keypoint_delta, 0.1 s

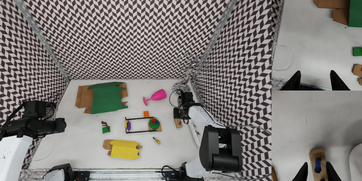R 284 739 387, 3 94 34, 100 0 -9, 34. L -404 600 253, -9 92 39, 98 0 21, 51. Camera 797, -1 77 64, 100 1 0

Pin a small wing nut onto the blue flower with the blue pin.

R499502500504500498496500499 L500500500495500499504500501
